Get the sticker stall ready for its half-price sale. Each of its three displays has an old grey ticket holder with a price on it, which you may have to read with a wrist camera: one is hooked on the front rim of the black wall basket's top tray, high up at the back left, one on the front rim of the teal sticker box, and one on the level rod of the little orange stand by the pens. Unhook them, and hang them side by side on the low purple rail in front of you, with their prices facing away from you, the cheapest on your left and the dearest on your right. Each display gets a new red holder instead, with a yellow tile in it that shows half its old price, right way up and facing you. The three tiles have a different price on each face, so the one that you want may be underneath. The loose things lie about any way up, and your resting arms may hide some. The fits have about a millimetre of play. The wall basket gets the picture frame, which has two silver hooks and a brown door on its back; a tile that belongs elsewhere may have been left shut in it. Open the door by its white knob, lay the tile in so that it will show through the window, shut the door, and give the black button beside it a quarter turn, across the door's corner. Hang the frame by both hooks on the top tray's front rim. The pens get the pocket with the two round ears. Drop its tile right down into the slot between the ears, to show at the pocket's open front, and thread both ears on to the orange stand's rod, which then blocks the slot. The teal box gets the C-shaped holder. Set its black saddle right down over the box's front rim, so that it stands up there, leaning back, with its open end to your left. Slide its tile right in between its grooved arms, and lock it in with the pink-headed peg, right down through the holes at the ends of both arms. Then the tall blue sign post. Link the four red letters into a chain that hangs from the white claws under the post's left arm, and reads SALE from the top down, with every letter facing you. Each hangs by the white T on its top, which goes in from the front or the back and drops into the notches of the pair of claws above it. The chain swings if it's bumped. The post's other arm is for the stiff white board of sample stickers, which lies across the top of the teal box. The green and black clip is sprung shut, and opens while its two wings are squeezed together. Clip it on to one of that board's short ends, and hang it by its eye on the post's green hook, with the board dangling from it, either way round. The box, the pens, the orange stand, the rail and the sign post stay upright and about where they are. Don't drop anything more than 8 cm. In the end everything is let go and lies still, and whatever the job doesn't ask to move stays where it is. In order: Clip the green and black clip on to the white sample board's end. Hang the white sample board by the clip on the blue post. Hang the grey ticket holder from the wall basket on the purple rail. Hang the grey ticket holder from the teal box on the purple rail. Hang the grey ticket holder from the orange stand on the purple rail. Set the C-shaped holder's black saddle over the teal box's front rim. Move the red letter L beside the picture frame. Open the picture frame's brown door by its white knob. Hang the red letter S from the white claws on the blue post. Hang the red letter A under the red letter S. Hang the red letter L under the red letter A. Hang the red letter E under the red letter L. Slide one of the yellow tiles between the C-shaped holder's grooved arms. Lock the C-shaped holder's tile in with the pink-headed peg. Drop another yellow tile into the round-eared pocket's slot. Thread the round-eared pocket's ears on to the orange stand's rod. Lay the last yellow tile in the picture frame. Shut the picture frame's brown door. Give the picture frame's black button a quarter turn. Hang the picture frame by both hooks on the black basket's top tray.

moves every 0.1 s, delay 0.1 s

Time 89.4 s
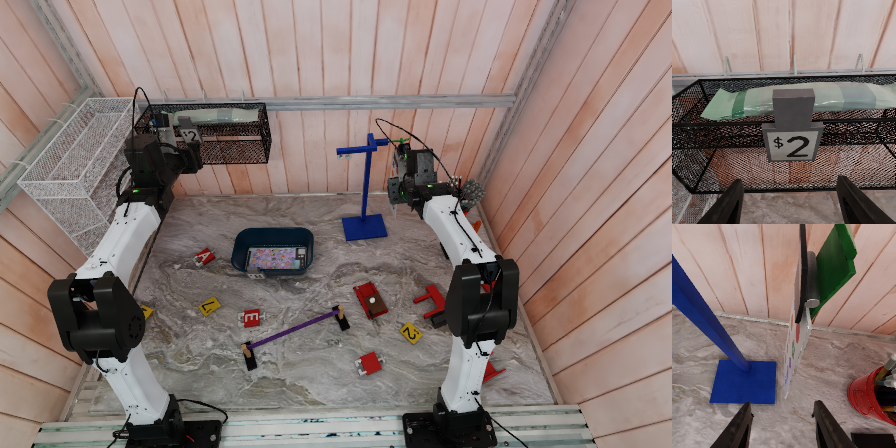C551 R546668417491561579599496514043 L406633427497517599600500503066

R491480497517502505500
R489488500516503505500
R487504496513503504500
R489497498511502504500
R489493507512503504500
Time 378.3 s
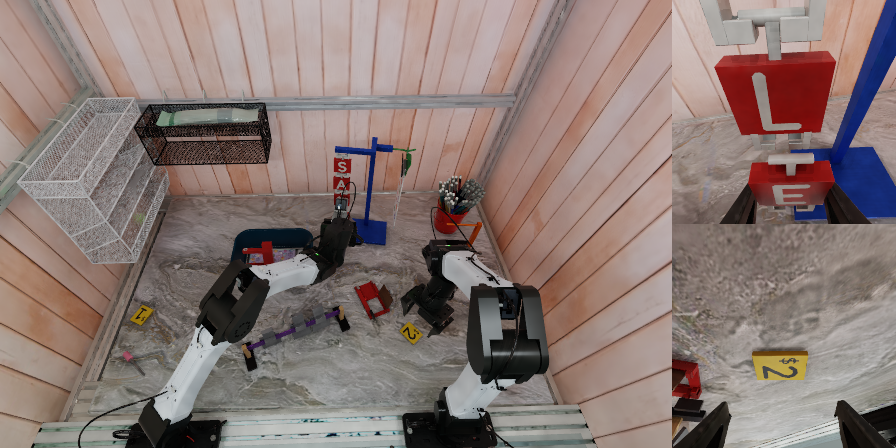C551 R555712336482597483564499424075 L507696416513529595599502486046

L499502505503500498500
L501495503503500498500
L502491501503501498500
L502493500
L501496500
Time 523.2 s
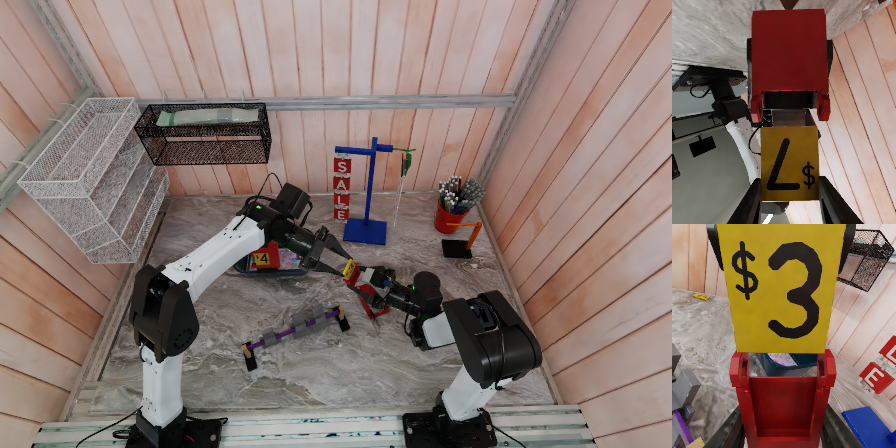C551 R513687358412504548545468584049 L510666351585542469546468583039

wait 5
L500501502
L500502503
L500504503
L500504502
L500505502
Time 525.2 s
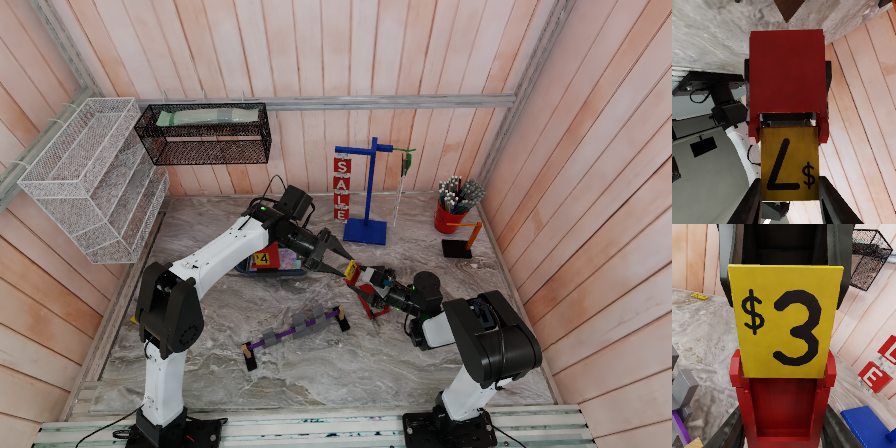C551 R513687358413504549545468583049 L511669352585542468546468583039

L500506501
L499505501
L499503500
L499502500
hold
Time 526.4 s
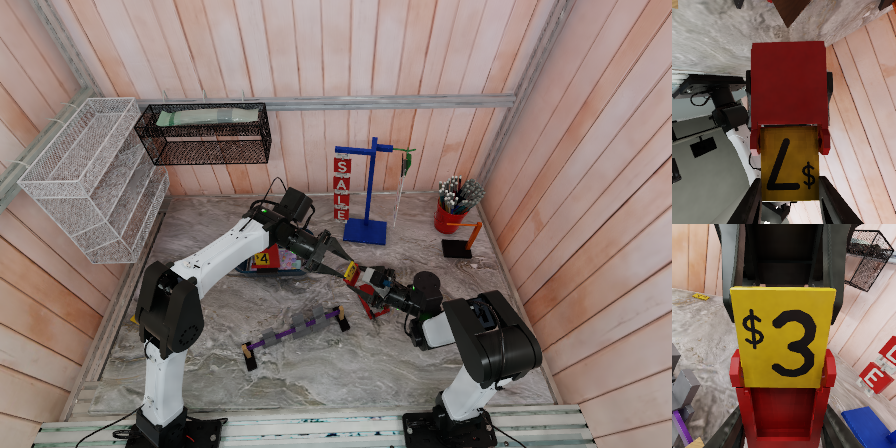C551 R513687358412504548545468584049 L510671353585542469546468583039

L499501502
L499500502
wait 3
L501501500
L502501499
L502503499
L502504499
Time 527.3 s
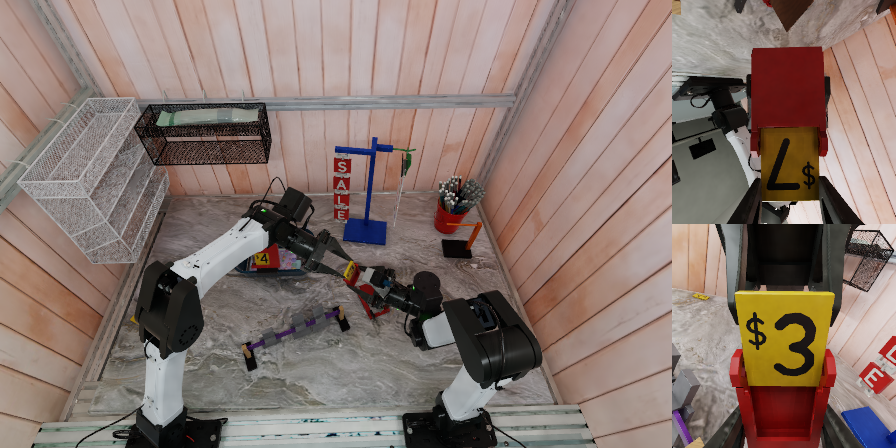C551 R513687358412504548545468584049 L510672353585542469546468583039

L503506500
L503506501
L503505500
L503506500
L503505500
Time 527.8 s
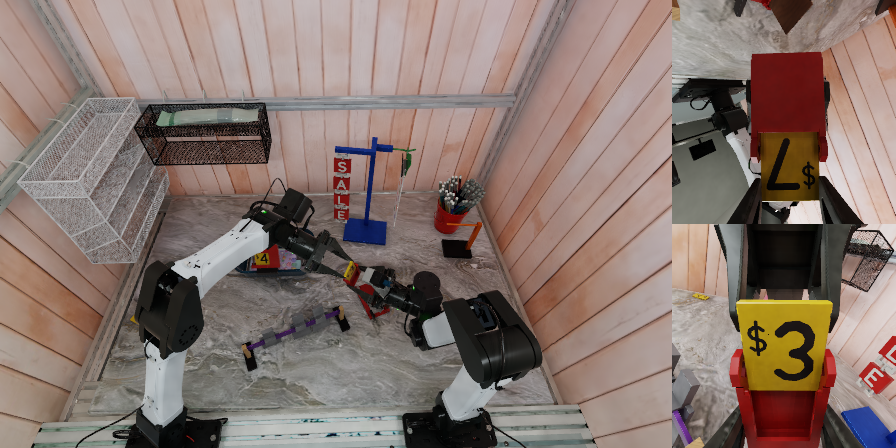C551 R513687358412504548545468584049 L510673353585542470545467583039

L503505499
L503504499
L503504499
L502503500
L501502500
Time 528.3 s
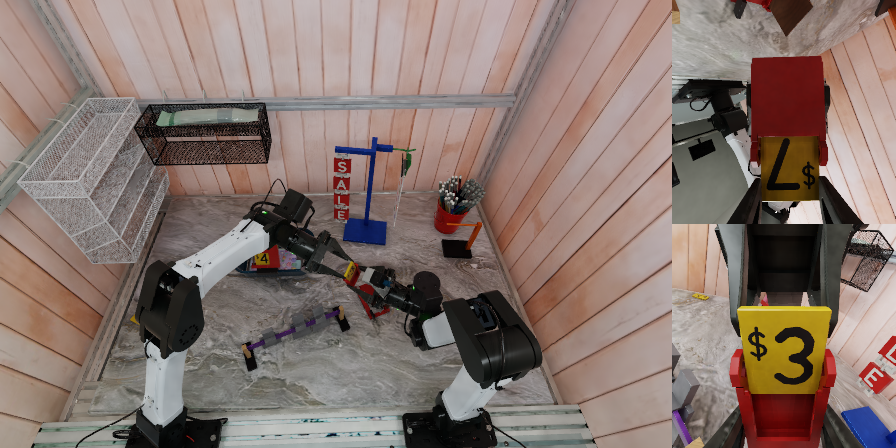C551 R513687358413504548545468584049 L510673354585542470545467583039

hold
hold
hold
L500500500501500500514
L500500500501500500513
L500500500501500500508
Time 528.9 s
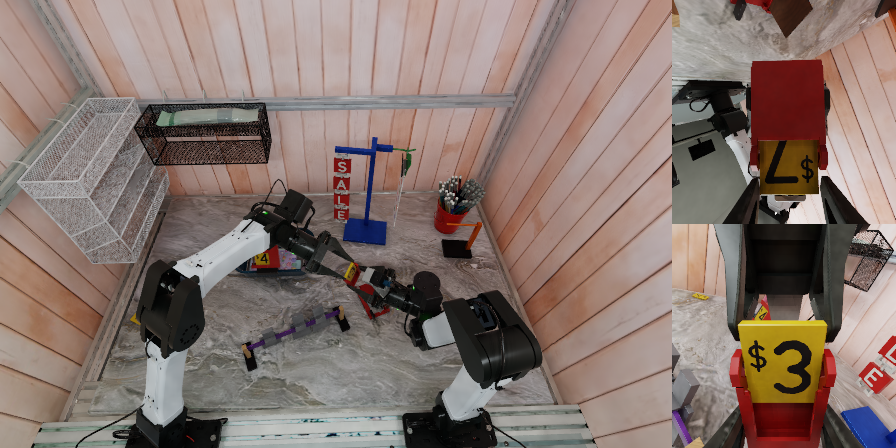C551 R513687358413504548545468584049 L511674354586542470545467583048

hold
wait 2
L496498501
L492496503
L487493504
L483490505
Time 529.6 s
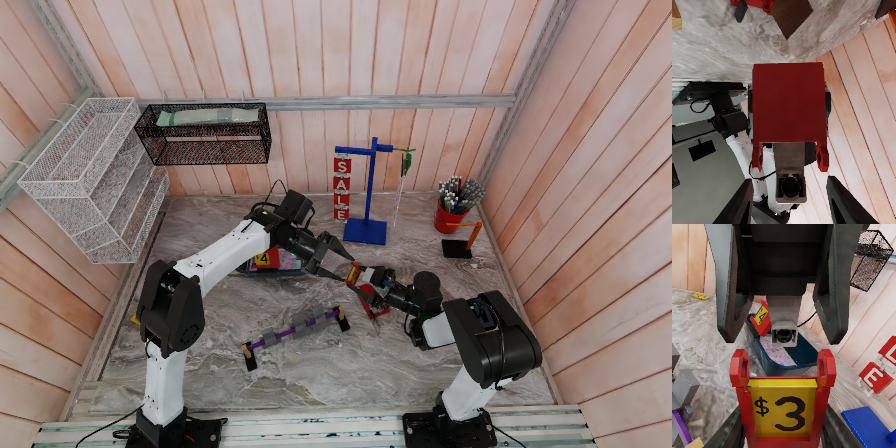C551 R513687358413504548545468584049 L510674354585543470546468583052

L482487506
L488487504
L491488501
L493488500
L492488501
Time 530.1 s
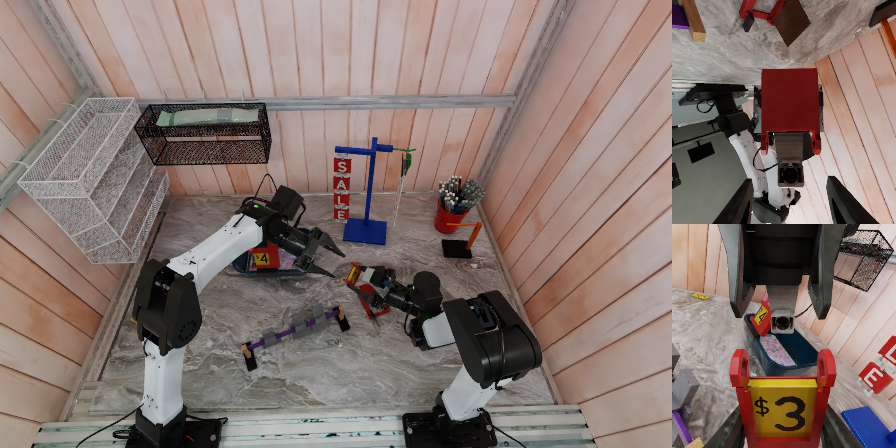C551 R513687358413504548545468584049 L505673356585544471545468583052

L491489502
L491489501
L492489501499501497500
L494489500499501497500
L497490500499501497500
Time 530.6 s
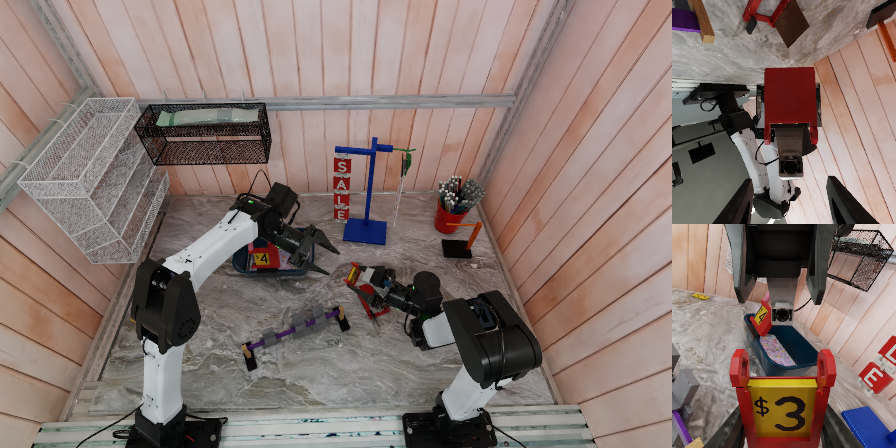C551 R513687358413504548545468584049 L502672357585545471545468583052

L499490499500501497500
L500489499500501497500
L500489499500501497500
L500489499500501497500
L500491500500501497500
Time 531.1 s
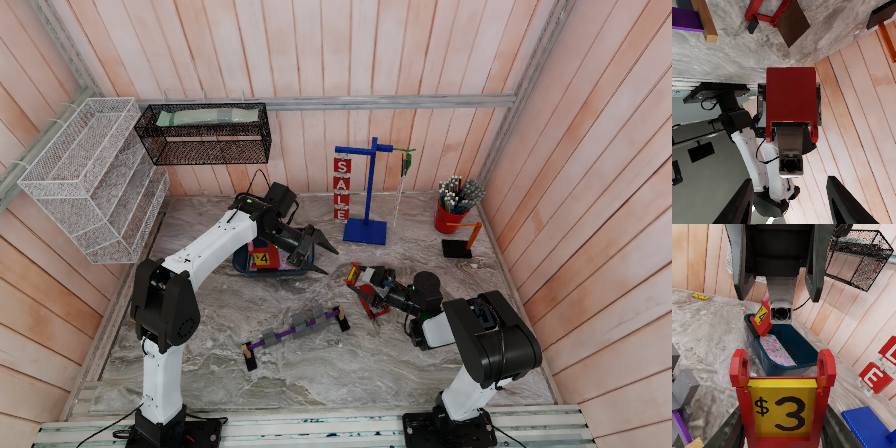C551 R513687358413504548545468584049 L501671357585544471545469584052

L500494500
L499497500
hold
hold
hold
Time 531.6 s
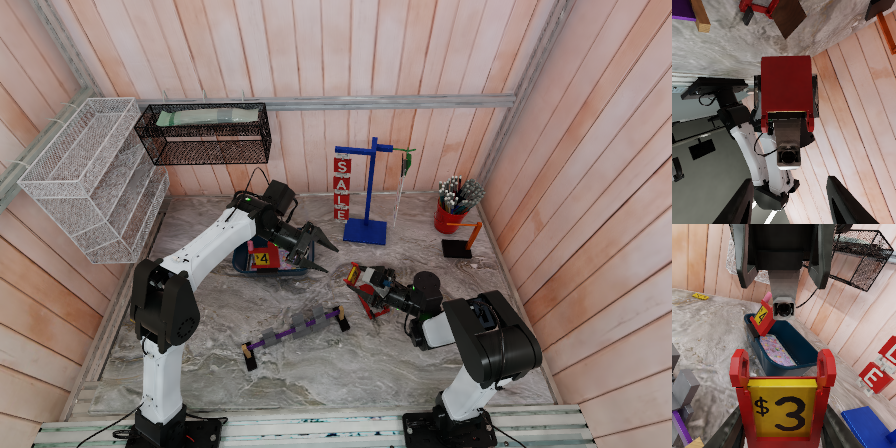C551 R513687358413504548545468584049 L501669357586542470545467583052

hold
R510501511499508502500 L491509500500498508524
R520501522498516503500 L481517500500496515524
R530504529496521504500 L467521500502494521513
R537508533494524505500 L456521499505494524500
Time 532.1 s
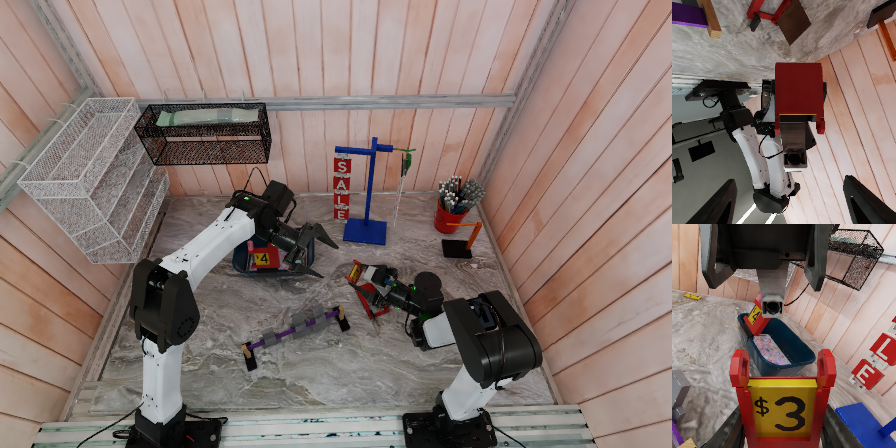C551 R515686361416503554550468581049 L499671357584547471545470584075

R534510528494521505500 L457515497506495522500
R534510527494521506500 L453510493508496522500
R536510527494521506500 L451507491509496523500
R533508524495519506500 L456507491508497521500
R535508526495520506500 L454508492507496522500
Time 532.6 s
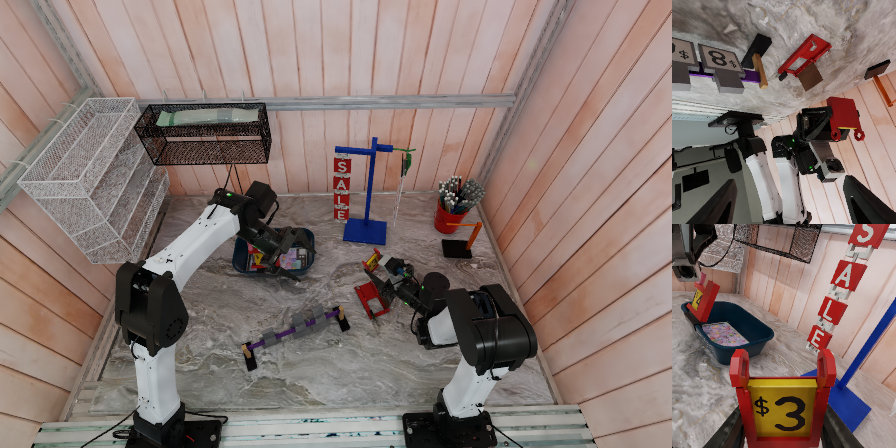C551 R528690370432504573571477567049 L484676358572566480546476586075

R536508527496521506500 L451510492507496523500
R532506525497519505500 L456510491506497521500
R534506528497520506500 L452508491507497521500
R536504529497521506500 L450508491508497522500
R533504527497519505500 L455508491507497520500
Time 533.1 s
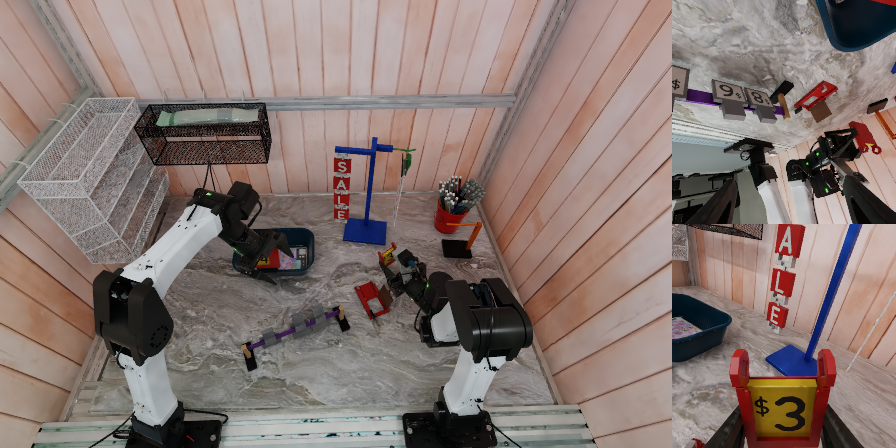C551 R539694378450507586585485551049 L469679357557581488547480586075

R536508526496520505500 L452507492507496521500
R538513526494521506500 L450508493508496523500
R534517523492519505500 L454507493507497521500
R534517524492519505500 L452507493507496522500
R532515524493518505500 L449508493507496523500
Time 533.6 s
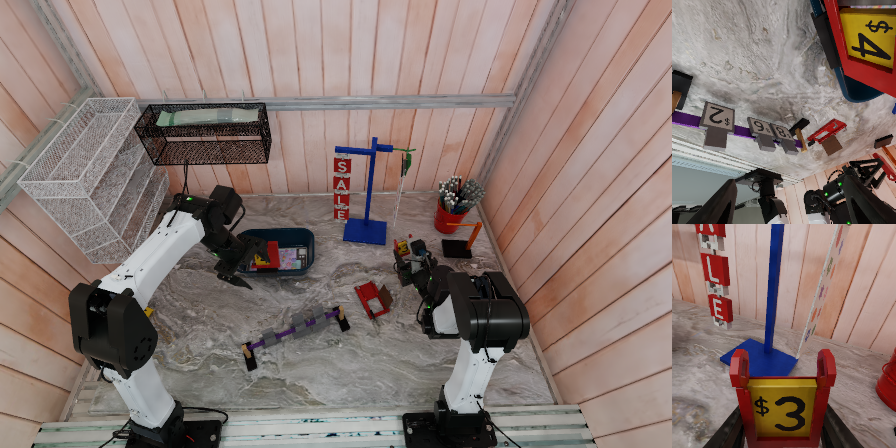C551 R551696386470509595595491531049 L454682356540592496546484587075

R528515522494516505500 L454508492506496521500
R530516522494516505500 L451508494508496522500
R531515523494517505500 L450509495509497523500
R528513521495515504500 L454508496508497521500
R529512523495516505500 L451509498509497522500
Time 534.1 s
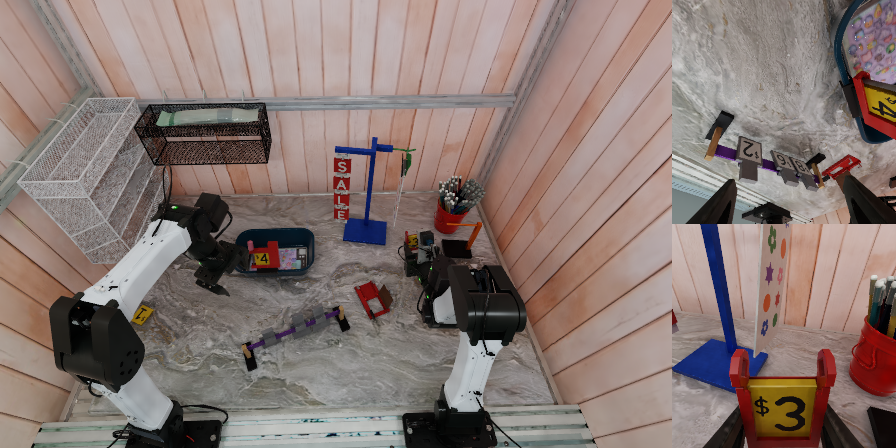C551 R560699394487514598599496514049 L439685353521598502545489589075

R530513523494516505500 L449511498510496523500
R527513522495515504500 L453510497509497522500
R526512519495512504500 L452510498510496522500
R523512516496510503500 L451511501510496523500
R520511514496508503500 L453511499509496522500
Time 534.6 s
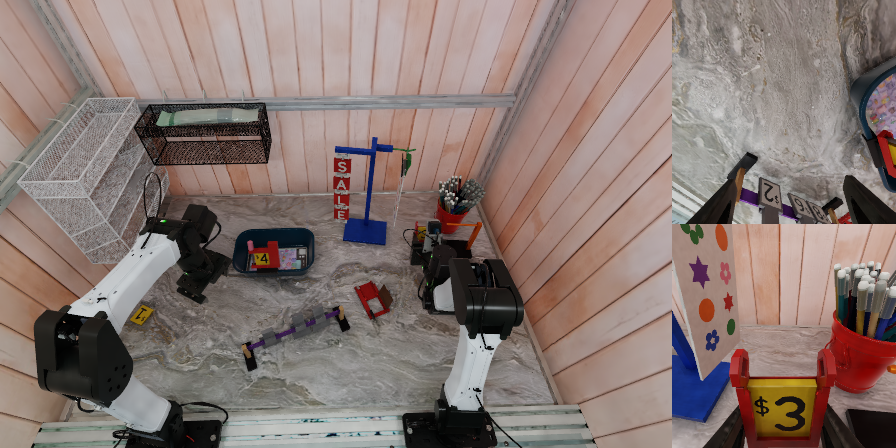C551 R569701403501518598600500499049 L423691351498600509543492590075

R517509510498506502500 L451512500510497523500
R515508505498504502500 L450512500510498523500
R513508503499503501500 L455510500510498521500
R513507503 L454510501510498522500
R511506503 L454511501510498523500
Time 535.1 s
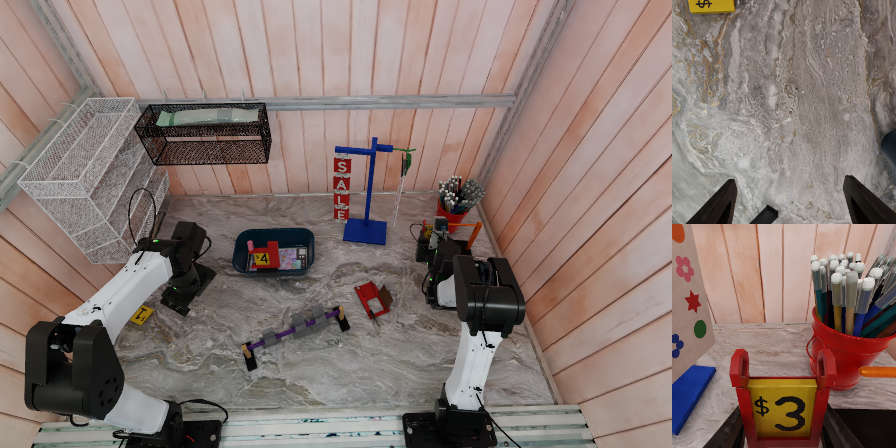C551 R574702404506519598600501493049 L409699349479597515542495591075

R509505503 L457509500509498521500
R506504504 L455509501509498522500
R503504504 L453509502510498523500
R501504504 L457507501510498521500
R501504504 L456507501510498522500
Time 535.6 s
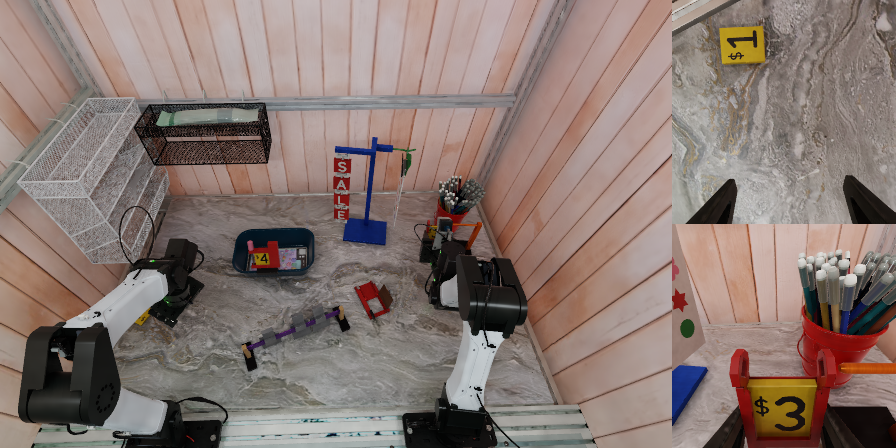C551 R576702404507519598600501493049 L397706347464592517541499591075

R501504504 L457505503511499522500
R502504504 L457505503510498522500
R501503504 L468498504508498518500
R501501503 L472496505508499516500
R501499502 L475498503507499515500
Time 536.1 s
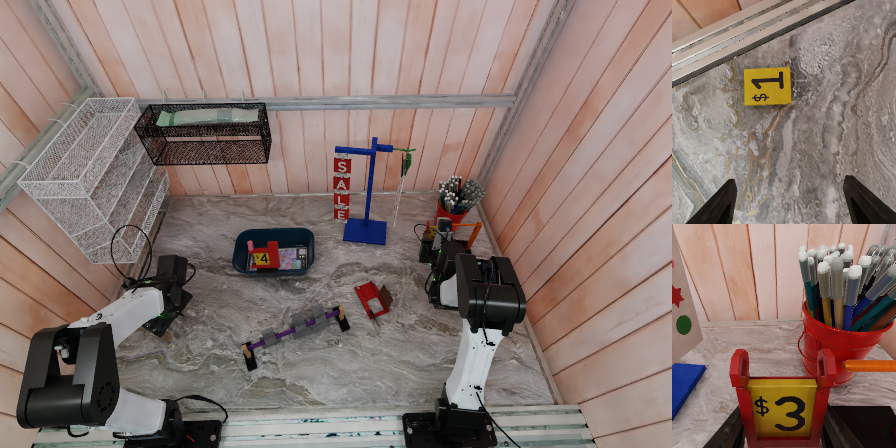C551 R576703405507520598600501493049 L385712346450583523540499591075

R500498501 L474503497504498514500
R500498500 L477502497504497513500
R500498500 L479500499503497512500
R500498500 L481500497503498512500
L482501496502497511500
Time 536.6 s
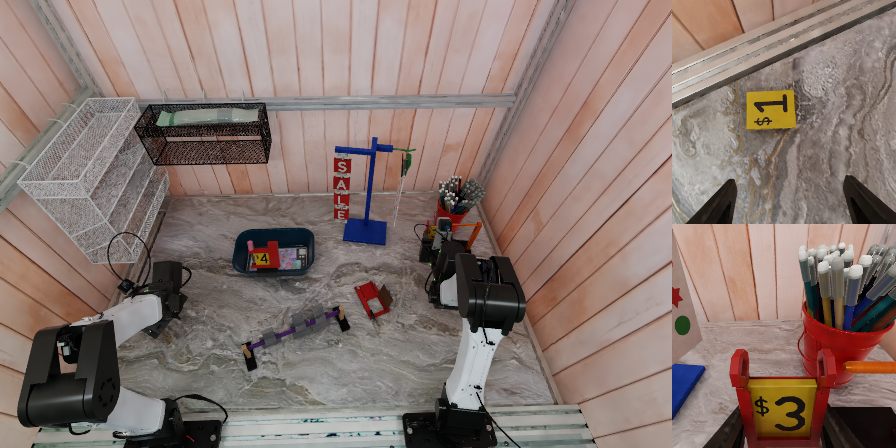C551 R576703405507520598600501493049 L380714347444578526541498591075

L483501494502497511500
L483501495502497511500
L485499494501497510500
L487498495501497509500
L489496495501497508500
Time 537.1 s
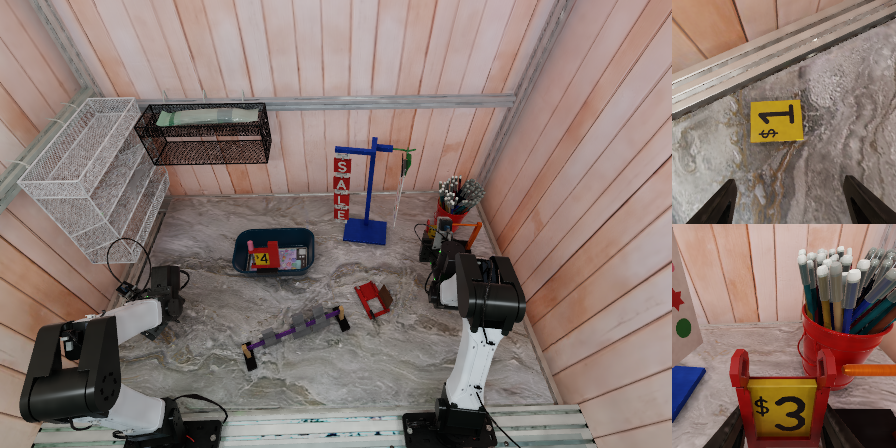C551 R576703405507519598600502493049 L377716347441576528541499591075

L491496494501497507500
L491497493500497507500
L491497492500497507500
L492497494500497506500
L494496497500498505500
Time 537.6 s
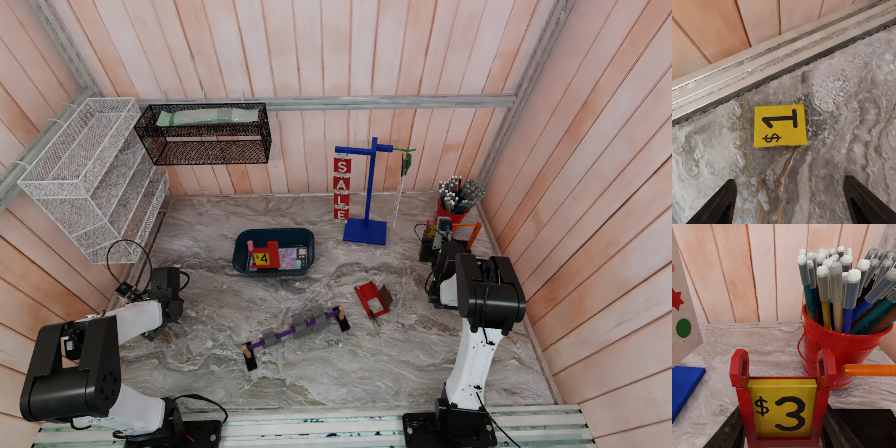C551 R576703405507519598600502493049 L376716346438574527540500591075

L496496499501498503500
L498497499
hold
hold
hold
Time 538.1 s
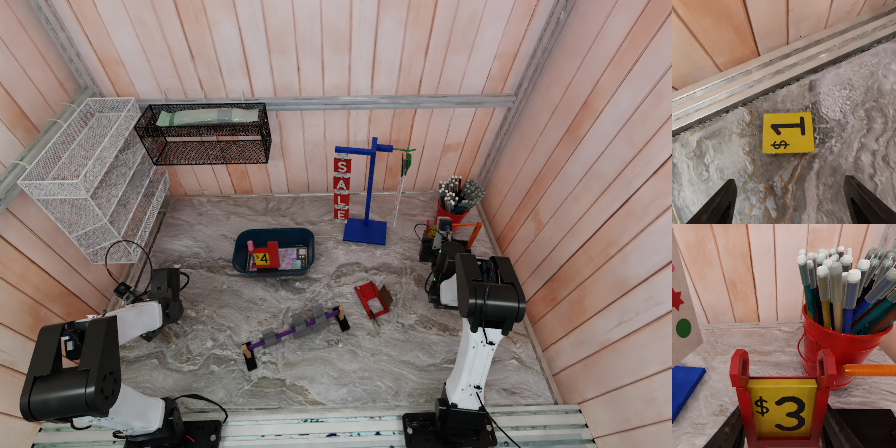C551 R576703405507519598600502493049 L374715345435571526539502592075

hold
R501501500
R502501499
R503501499
R504501499
R504501499
R504501499
R504501499
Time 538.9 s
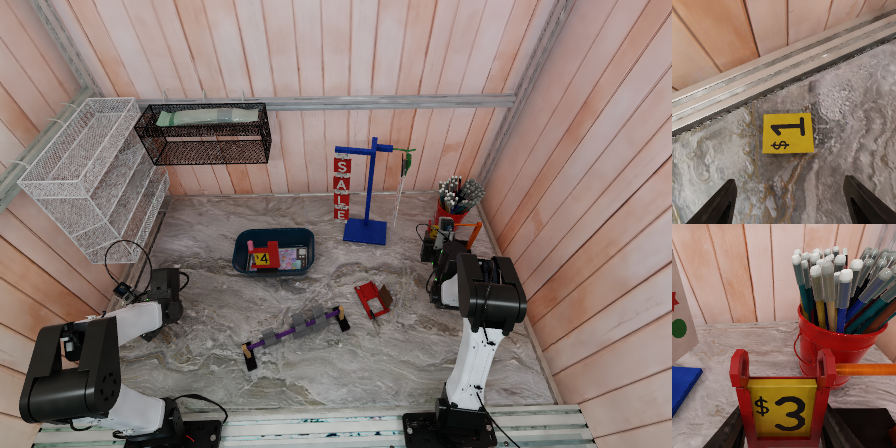C551 R578703405507519598600502492049 L374715345435571526539501592075

R504501499
R505501499
R505501499
R505501499
R504501500
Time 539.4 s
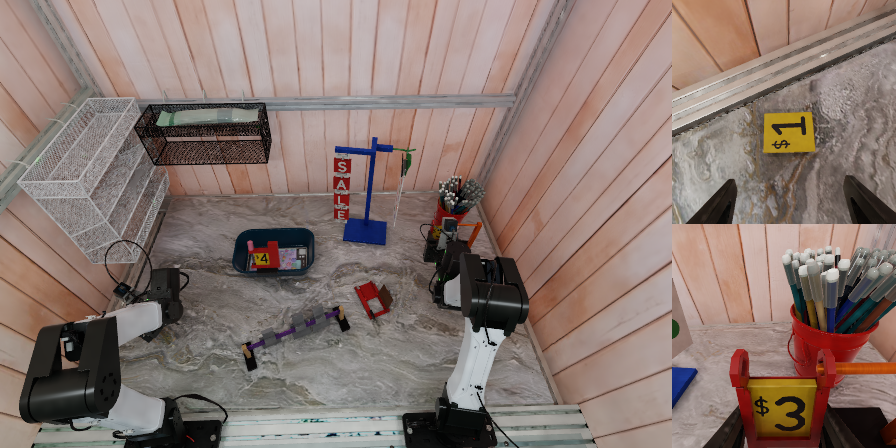C551 R580703404508519598600502492049 L374715345435571526538502592075

R502501500
hold
hold
hold
R502501500
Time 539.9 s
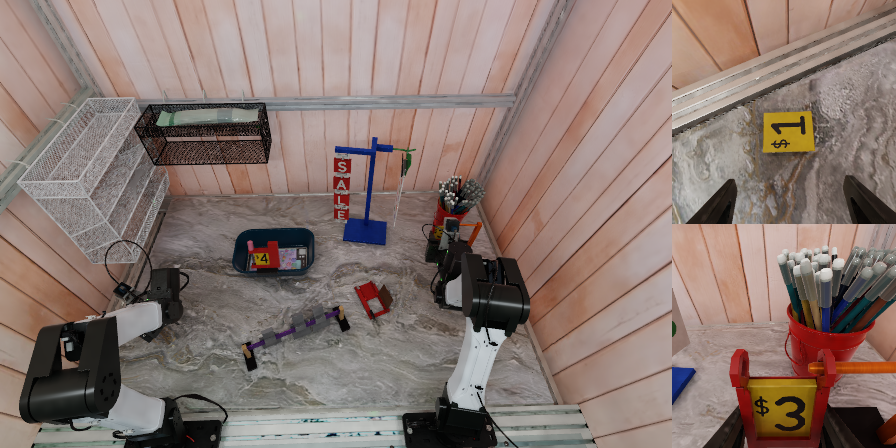C551 R581703404507519598600503492049 L374715345435571526539501592075

R506500500
R508500500
R509500500
R508500500
R507500501
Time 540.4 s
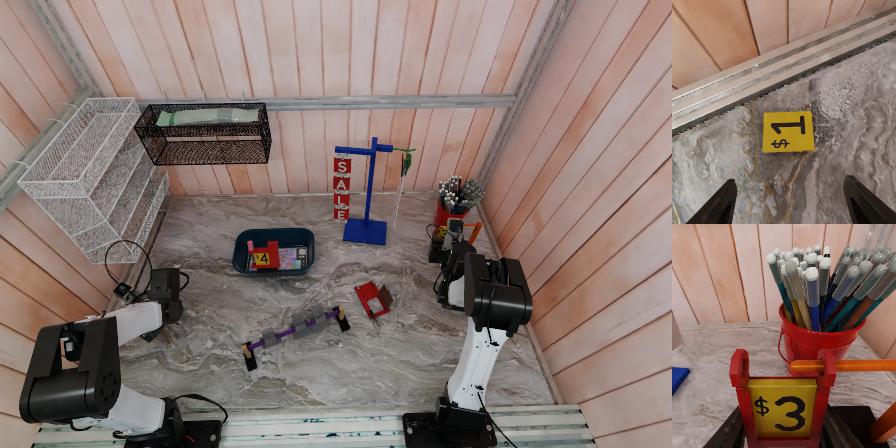C551 R584703404507519598600503492049 L374715345435571526539501592075

R508500501
R509500501
R509500501
R509500501
R508500501
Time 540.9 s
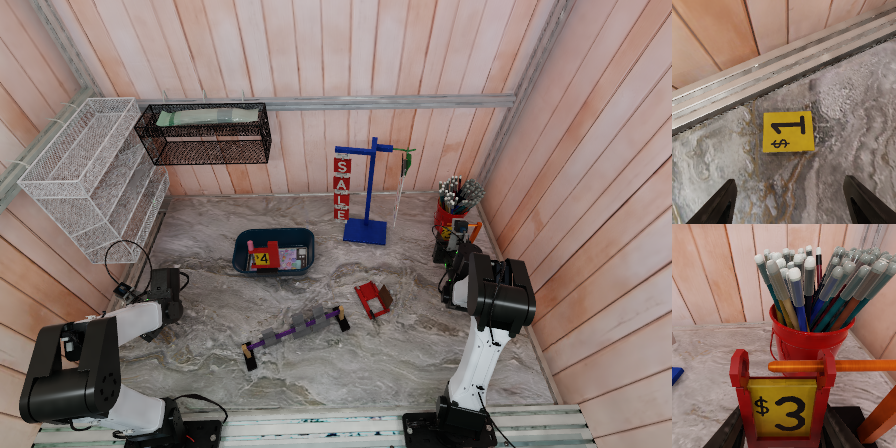C551 R587703404507519598600503492049 L374715345435571526539501592075

R506500501
R506500502
R506500501
R507500501
R506500501
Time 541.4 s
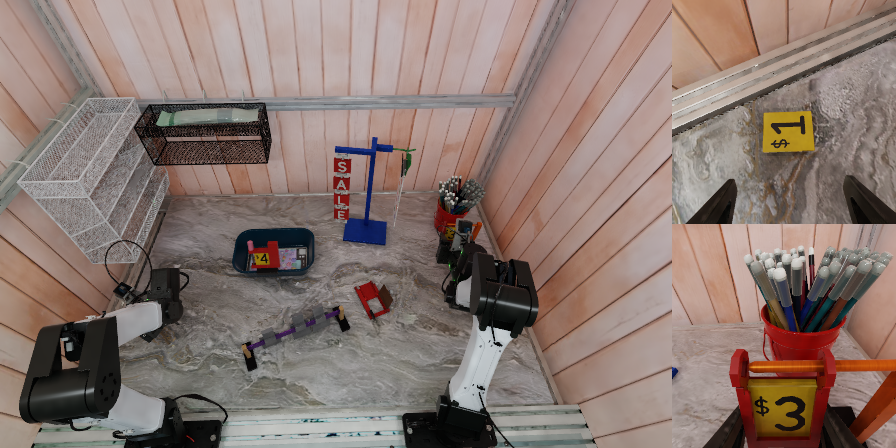C551 R589703403507519598600503493049 L374715345435571526539501592075

R507500502
R508500502
R508500501
R506500501
R505500502
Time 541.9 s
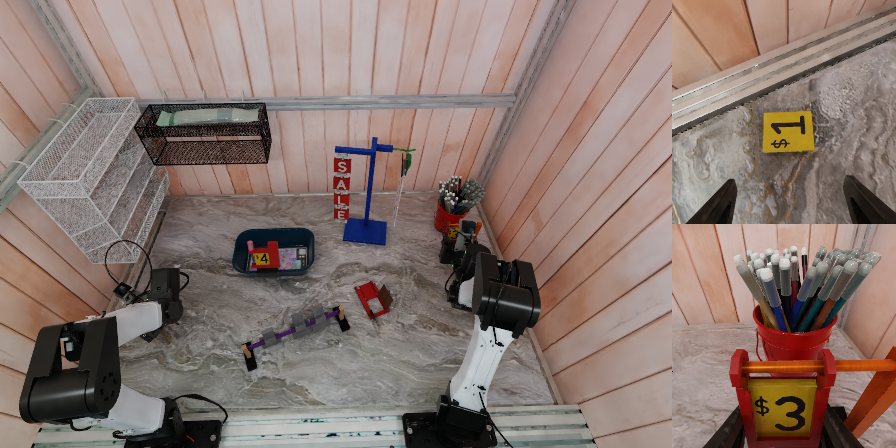C551 R591703403507519598600503492049 L374715345435571526539501592075

R506500502
R507500502
R507500501
R504500501
R502500502
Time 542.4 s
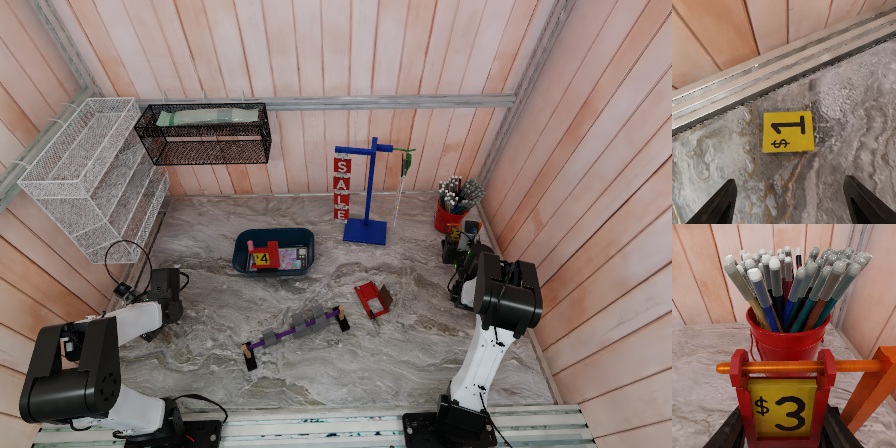C551 R593703403507519598600503492049 L374715345435571526539501592075

R502500502
R502500502
R501500502
hold
hold
hold
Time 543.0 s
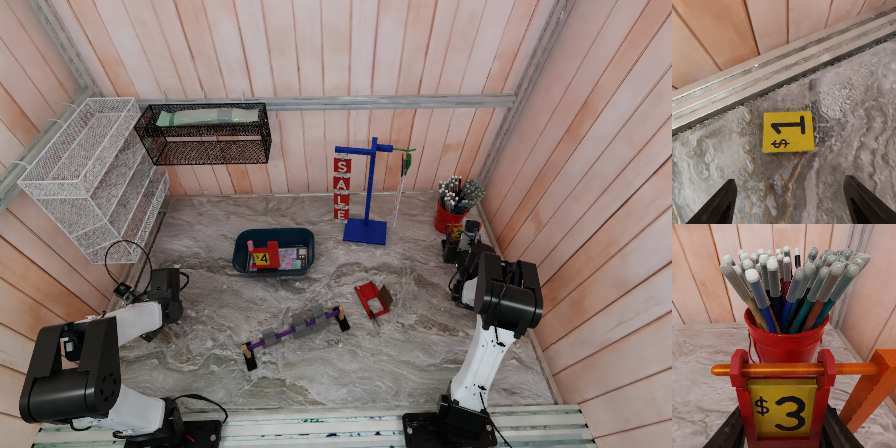C551 R594703404507519598600502493049 L374715345435571526539501592075

hold
hold
R500500500499499500514
R500500500500499500511
R500500500500500500506
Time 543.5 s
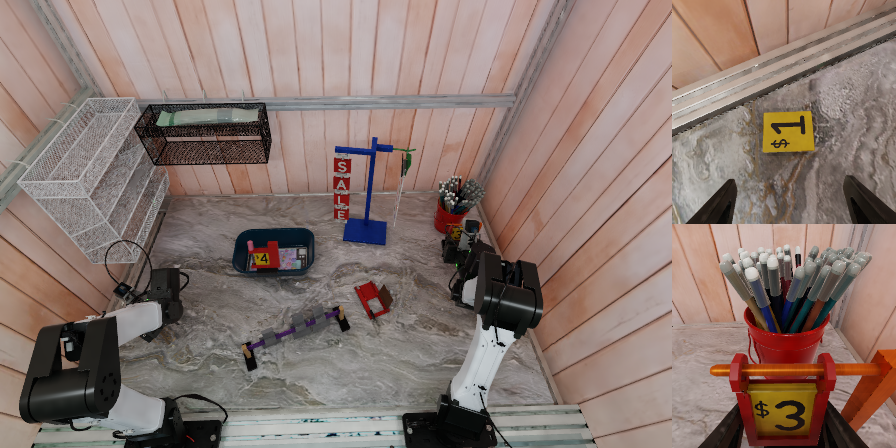C551 R594703404506519598600502493061 L374715345435571526539501592075

hold
hold
hold
hold
R500501495
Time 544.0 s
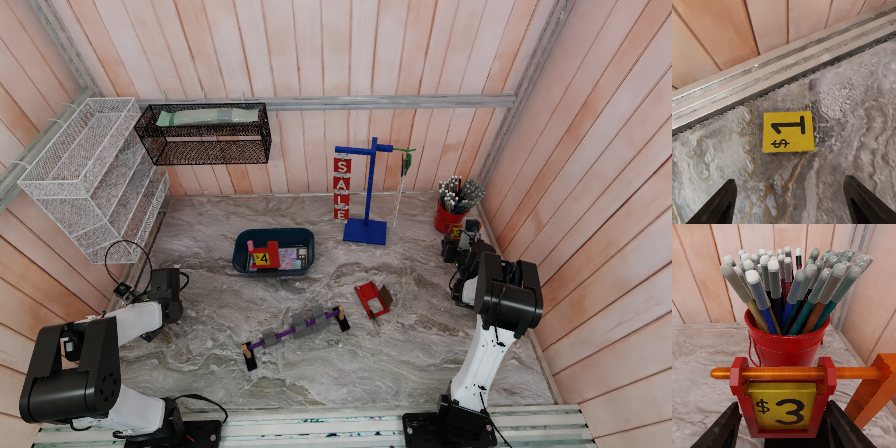C551 R594703404506519598600502493060 L374715345435571526539501592075

R499500492
R499499485
R499495481
R500488481
R500480488504499499500
